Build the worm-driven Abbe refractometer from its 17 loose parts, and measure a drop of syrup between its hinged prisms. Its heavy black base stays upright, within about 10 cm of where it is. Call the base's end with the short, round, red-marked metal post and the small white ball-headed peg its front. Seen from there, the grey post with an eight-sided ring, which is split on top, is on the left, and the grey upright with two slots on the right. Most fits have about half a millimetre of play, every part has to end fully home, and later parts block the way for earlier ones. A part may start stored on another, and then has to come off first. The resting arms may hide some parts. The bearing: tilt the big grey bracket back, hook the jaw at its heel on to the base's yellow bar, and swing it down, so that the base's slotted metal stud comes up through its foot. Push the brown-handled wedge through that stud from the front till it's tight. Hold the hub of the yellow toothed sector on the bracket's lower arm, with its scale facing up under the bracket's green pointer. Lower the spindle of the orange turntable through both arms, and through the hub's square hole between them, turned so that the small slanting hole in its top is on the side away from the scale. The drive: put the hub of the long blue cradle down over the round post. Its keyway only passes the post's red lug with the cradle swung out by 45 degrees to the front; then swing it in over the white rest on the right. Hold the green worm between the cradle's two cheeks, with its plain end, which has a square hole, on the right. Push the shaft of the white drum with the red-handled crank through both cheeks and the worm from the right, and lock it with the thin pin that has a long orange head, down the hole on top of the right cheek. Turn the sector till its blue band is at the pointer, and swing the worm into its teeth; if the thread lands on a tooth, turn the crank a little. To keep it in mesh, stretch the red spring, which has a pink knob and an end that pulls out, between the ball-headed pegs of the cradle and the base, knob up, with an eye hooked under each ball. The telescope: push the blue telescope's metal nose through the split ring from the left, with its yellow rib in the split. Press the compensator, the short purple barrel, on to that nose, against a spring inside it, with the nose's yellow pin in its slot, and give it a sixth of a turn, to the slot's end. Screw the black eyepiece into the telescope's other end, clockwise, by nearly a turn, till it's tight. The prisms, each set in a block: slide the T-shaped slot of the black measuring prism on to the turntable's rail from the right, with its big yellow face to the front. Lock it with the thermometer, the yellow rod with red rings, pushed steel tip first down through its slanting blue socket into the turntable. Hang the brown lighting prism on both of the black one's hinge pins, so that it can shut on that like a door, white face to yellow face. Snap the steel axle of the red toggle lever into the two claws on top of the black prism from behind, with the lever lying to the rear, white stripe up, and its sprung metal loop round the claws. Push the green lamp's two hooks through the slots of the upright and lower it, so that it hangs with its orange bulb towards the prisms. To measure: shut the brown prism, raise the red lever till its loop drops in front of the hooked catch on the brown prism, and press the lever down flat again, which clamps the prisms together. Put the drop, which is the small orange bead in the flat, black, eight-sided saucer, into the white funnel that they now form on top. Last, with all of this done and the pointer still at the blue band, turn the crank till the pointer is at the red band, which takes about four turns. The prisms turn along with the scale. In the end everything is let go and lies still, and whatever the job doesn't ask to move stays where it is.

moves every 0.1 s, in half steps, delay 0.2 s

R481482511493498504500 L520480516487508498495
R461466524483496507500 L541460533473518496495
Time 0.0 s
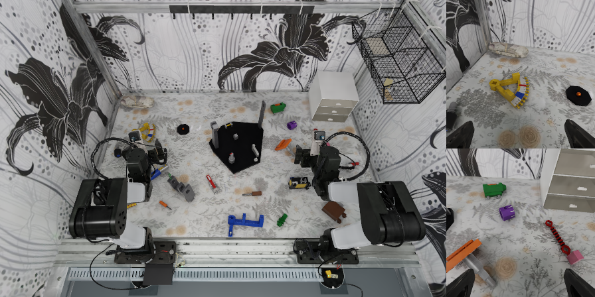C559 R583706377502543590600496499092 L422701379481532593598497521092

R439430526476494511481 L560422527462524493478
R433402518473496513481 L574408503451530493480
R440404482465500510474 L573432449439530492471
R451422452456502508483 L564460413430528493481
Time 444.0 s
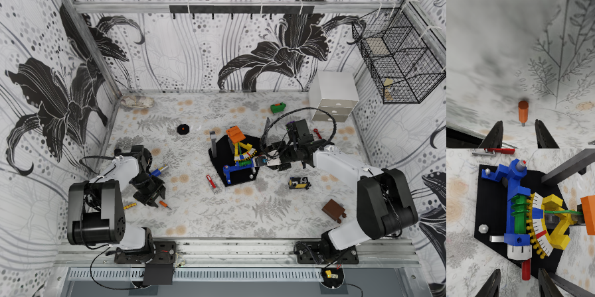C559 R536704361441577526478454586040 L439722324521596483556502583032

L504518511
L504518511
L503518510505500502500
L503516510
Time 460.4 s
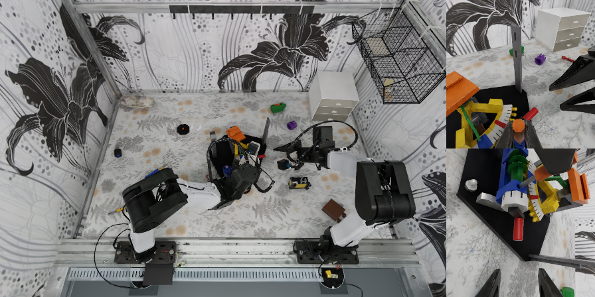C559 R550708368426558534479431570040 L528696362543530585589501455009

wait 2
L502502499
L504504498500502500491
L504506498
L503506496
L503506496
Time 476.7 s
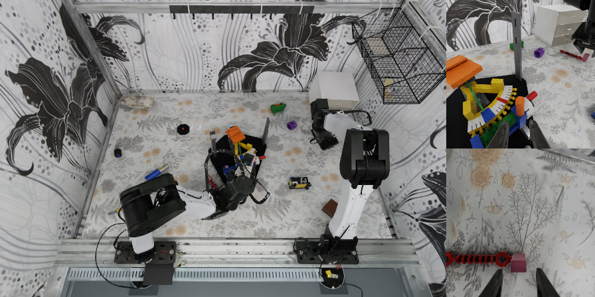C559 R609719387547587515529501404036 L524700354543530585589501455020

R506516503
R505516502
R504512500
R500506500
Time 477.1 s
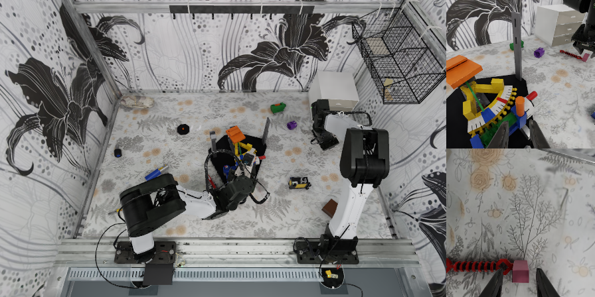C559 R610721388547587515529501404036 L524700354543530585589501455020

hold
hold
hold
hold
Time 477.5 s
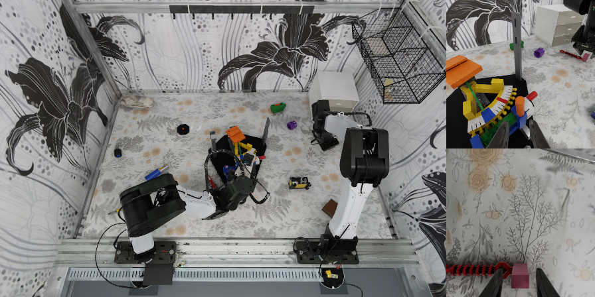C559 R610721388547587516529501404036 L524700354543530585589501455020

hold
hold
R499502498499500503464
R499502498499502503464
R498502501501502502485
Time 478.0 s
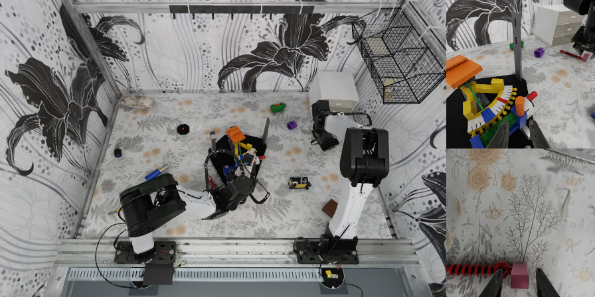C559 R610722388547587515530500405015 L524700354543530585589501455020

R498502501501502502485
R498502501501502502485
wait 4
R495472498
R490442499
R468404488498492501490
R450372479498486501490
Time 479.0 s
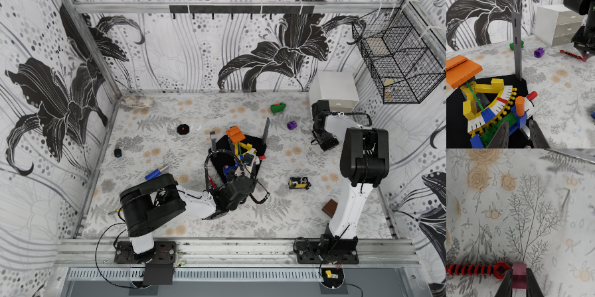C559 R610721387547587514530499404015 L524700354543530585589501455020

R423360462498474501490
R403358452497464499490
R394378439492454498490
R394398430488448495490
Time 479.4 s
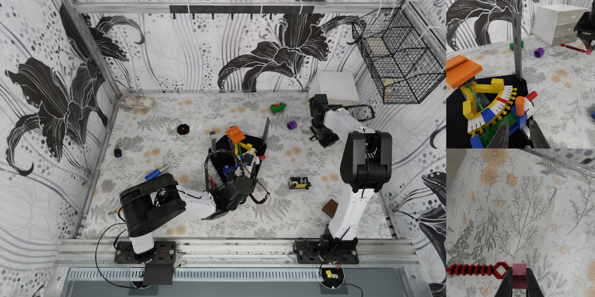C559 R601706384546587517538498408015 L524700354543530585589501455020

R393416421485442494490 L491496475498500496500
R395428416485438492490 L481492453495500491500
R394434414485434490490 L476496431484498470500
R393438417485430490490 L476486431476494447500
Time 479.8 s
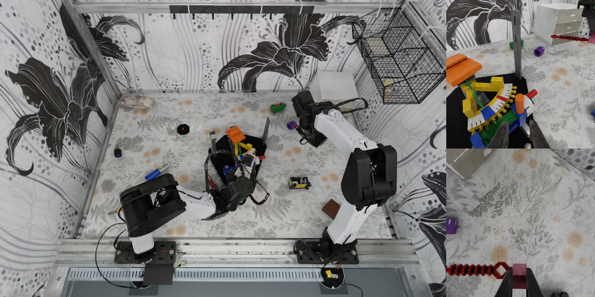C559 R582694375541587526563493423015 L523702351543532584589502454020

R392446418489426488490 L482490442467488431500
R393450420491424487490 L487496450461486424500
R392458422492422486490 L492498456457486421500
R390462428497420486490 L494494460455486417500
